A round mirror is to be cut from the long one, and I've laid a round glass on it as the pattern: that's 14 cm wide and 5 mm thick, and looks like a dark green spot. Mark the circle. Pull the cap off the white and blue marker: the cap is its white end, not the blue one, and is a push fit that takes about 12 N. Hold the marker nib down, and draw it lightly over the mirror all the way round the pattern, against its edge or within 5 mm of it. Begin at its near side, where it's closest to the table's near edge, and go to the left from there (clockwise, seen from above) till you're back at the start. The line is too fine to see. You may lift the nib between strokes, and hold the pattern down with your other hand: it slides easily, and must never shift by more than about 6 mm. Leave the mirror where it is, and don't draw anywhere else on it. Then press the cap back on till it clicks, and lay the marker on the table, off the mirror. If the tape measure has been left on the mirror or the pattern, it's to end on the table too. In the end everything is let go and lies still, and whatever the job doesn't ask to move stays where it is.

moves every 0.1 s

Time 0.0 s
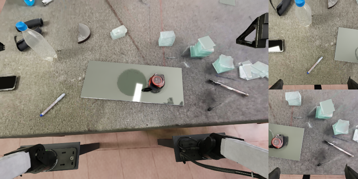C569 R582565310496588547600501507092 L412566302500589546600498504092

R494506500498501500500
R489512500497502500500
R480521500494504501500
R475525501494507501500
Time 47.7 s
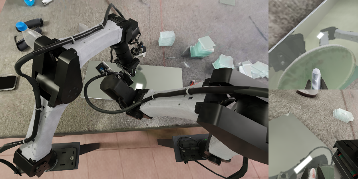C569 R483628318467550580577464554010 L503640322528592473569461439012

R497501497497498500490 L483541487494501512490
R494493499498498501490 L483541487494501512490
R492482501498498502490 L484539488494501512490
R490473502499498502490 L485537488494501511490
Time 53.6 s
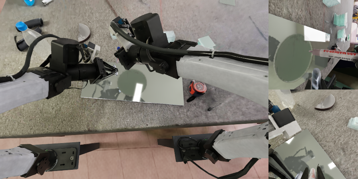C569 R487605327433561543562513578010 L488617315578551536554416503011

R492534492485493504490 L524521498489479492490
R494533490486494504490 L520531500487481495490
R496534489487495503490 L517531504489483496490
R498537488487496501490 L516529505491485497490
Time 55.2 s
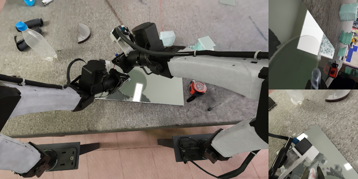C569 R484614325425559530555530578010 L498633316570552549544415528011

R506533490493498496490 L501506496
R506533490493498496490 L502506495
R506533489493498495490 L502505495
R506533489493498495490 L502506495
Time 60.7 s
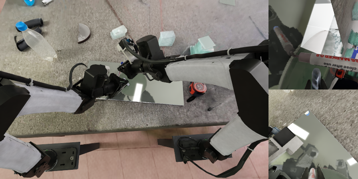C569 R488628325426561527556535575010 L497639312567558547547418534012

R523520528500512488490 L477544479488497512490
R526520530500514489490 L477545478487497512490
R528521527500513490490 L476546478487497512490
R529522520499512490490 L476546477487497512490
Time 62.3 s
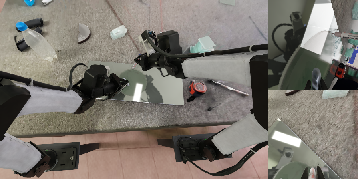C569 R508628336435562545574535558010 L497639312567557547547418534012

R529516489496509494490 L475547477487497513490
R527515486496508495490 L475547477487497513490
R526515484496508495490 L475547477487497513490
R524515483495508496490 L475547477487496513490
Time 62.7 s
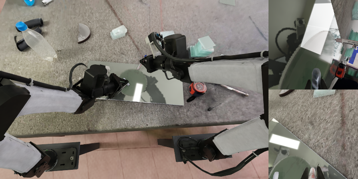C569 R515628335439562549577534553010 L497639312567557546547418534012

R522515481495508497490 L475547477487496513490
R521515479495507497490 L475547477487496513490
R520515478494507497490 L475547477487497513490
R519515477494507497490 L475547477487497513490
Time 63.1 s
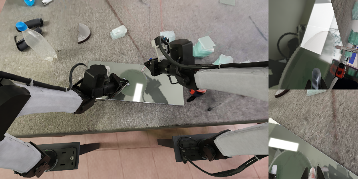C569 R520628331442562553581535548010 L497639312567557546547418534012

R517514476494507498490 L475547477487497513490
R514514474495506498490 L475547477487496513490
R511513473495505498490 L475547477487496513490
R509513472494505498490 L475547477487497513490
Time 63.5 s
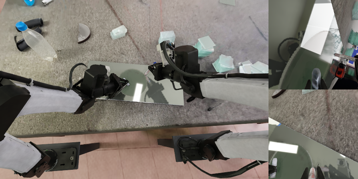C569 R524628326445562556583536542010 L497639312567557546547418534012

R506513471495504498490 L475547477487497513490
R505512472495505497490 L475547477487497513490
R504512472495504497490 L475547477487496513490
R501508475494504495490 L475547477487496513490
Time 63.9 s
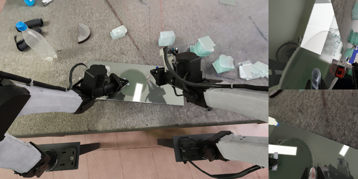C569 R526628321449562559586535537010 L497639312567557546547418534012

R498506478493504494490 L475547477487497513490
R497504483494502495490 L475547477487497513490
R495504486495501497490 L475547477487497513490
R493503487496499497490 L475547477487496513490
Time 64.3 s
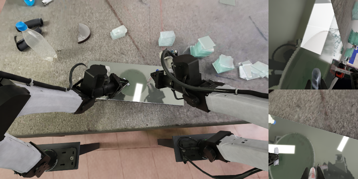C569 R526628318453566558588534533010 L497639312567557546547418534012

R492503486495498497490 L475547477487496513490
R491502486495497497490 L475547477487497513490
R491502487496497498490 L475547477487497513490
R491502489497497499490 L475547477487497513490
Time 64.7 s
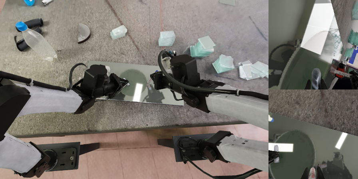C569 R525628316455569557589531532010 L497639312567557547547418534012

R492503490497497499490 L475547477487496513490
R492502490497497500490 L475547477487497513490
R492502490497496500490 L475547477487497513490
R492502490497496500490 L475547477487497513490
R492502490497496500490 L475547477487496513490
R492502490497496500490 L475547477487496513490
R492502490497496500490 L475547477487497513490
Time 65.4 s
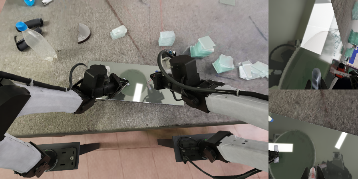C569 R525628316456569557590531531010 L497639312567557547547418534012

R491502488496499498490 L475547477487497513490
R491501487496501497490 L475547477487497513490
R487500483495498497490 L475547477487497513490
R485500482495495497490 L475547477487496513490
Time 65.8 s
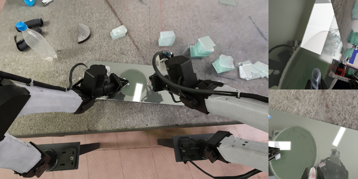C569 R524628313460573555591528530010 L497639312567557547547418534012

R486500485496494499490 L475547477487496513490
R485500486497494499490 L475547477487497513490
R484500486496494499490 L475547477487497513490
R482500485496494499490 L475547477487497513490
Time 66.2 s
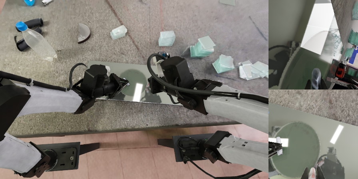C569 R522628311462576553592524532010 L497639312567557547547418534012

R484500488496494501490 L475547477487496513490
R487501489496495501490 L475547477487497513490
R486502489495495500490 L475547477487497513490
R484503488495495499490 L475547477487497513490
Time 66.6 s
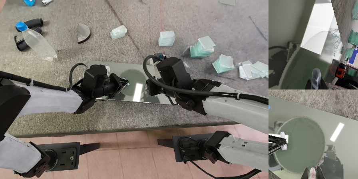C569 R520628308462578550591523534010 L497639312567557547547418534012

R486503490496495499490 L475547477487496513490
R488503491496496500490 L475547477487497513490
R489503492496496502490 L475547477487497513490
R489503493497497502490 L475547477487497513490
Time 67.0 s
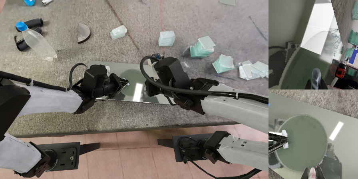C569 R519628308462579549591522535010 L497639312567557547547418534012

R490503493497497502490 L475547477487496513490
R491503494497497502490 L475547477487497512490
R491503494497497501490 L475547477487497513490
R492503494497497501490 L475547477487497513490
R492502495497497501490 L475547477487497513490
R488502492497497500490 L475547477487496513490
R485502489496497499490 L475547477487496513490
R483502489496496498490 L475547477487497513490
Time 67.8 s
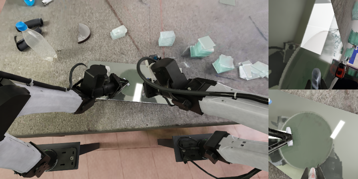C569 R517628305461580546590522537010 L497639312567557547547418534012

R484502492496497497490 L475547477487497513490
R489502495497498498490 L475547477487497513490
R490501496499498499490 L475547477487496513490
R491501497 L475547477487497513490
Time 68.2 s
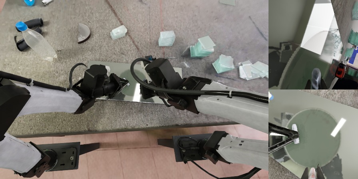C569 R513628304461582543589522539010 L497639312567557547547418534012

R491501496 L475547477487497513490
R490500497501499499490 L475547477487497513490
R490499498 L475547477487497513490
R490499500502499499490 L475547477487497513490
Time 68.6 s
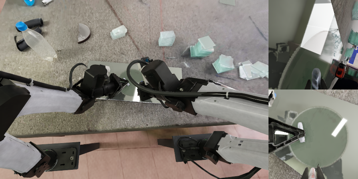C569 R511628302460582541589522541010 L497639312567557547547418534012

R493499501 L475547477487497513490
R496499502 L475547477487497512490
R497499502 L475547477487496512490
R497499503 L475547477487497513490
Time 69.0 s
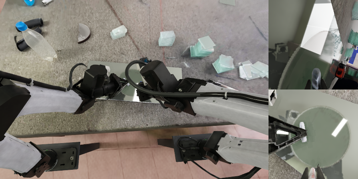C569 R510628302460582541588522541010 L497639312567557547547418533012

R497499503 L475547477486497513490
R496499503 L475547477487497513490
R497499503 L475547477487497513490
R497499503 L475547477487497513490
R497499503 L475547477486497513490
R497499503 L475547477486497513490
R497499503 L475547477487497513490
R497499502 L475547477487497513490
R497499502 L475547477487497513490
R498499502 L475547477487497513490
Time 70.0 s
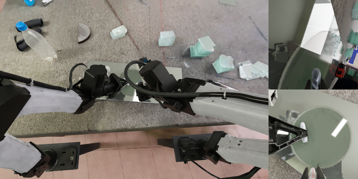C569 R510628302460582541588522542010 L497639312567557547547418533012

R499499502 L475547477486497513490
R499499502 L475547477486496513490
R499499502 L475547477487497512490
R499499502 L475547477487497513490
R494498504 L475547477487497513490
R490496506501499499490 L475547477486497513490
R487497505502498499490 L475547477486496513490
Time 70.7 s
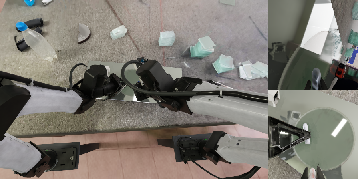C569 R507628302460582541588521542010 L497639312567557547547418533012

R486496504503498500490 L475547477487497513490
R490496504503499500490 L475547477487497513490
R492496504503499500490 L475547477487497513490
R492496504503499500490 L475547477486497513490
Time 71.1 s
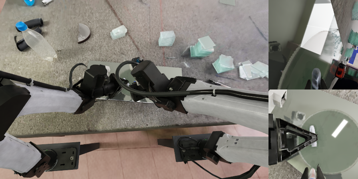C569 R504628302460582541587521545010 L497639312567557547547418533012

R491496505503499500490 L475547477486497513490
R493497505 L475547477487497512490
R494497506503499500490 L475547477487497513490
R493497506503499500490 L475547477486497513490
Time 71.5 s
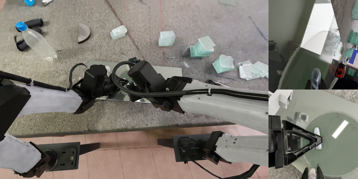C569 R501628302459582540586521546010 L497639312567557547547418533012

R492497507504499500490 L475547477486497513490
R495496507503499499490 L475547477487497512490
R499497506503500499490 L475547477487497513490
R500497505 L475547477486497513490
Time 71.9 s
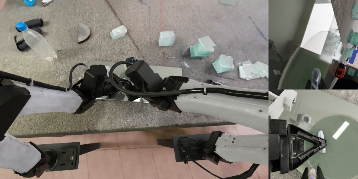C569 R499628302458581541586521547010 L497639312567557547547418533012

R501497505503500499490 L475547477486497513490
R502497505 L475547477487497512490
R502497505 L475547477487497513490
R502497505 L475547477486497513490
R501496505 L475547477486497513490
R502497505 L475547477487497512490
R501497505 L475547477487497513490
R501497505 L475547477486497513490
R502497505 L475547477486497513490
R502497505 L475547477487497512490
R501497505 L475547477487497512490
R502497505 L475547477486497513490
R502497505 L475547477486497513490
R502497505 L475547477487497512490
R502497505 L475547477487497513490
R502497505 L475547477486497513490
R502497505 L475547477486497513490
R501497504 L475547477487497512490
R501497504 L475547477487497512490
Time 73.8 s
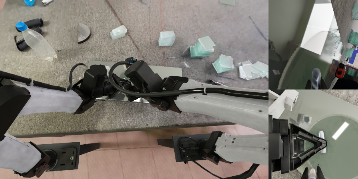C569 R499628302458581541585520549010 L497639312567557547547418533012

R501497504 L475547477486497513490
R501497504 L475547477486497513490
R501497503 L475547477487497513490
R501496503 L475547477487497512490
R500495503 L476546478487497512490
R500491503502501501490 L476546478487497512490
R500487503503501501490 L476545479487497512490
R500481502503501501490 L478542480488497511490
R500475501503502502490 L479540481489497511490
R498467501503502503490 L482535484490497509490
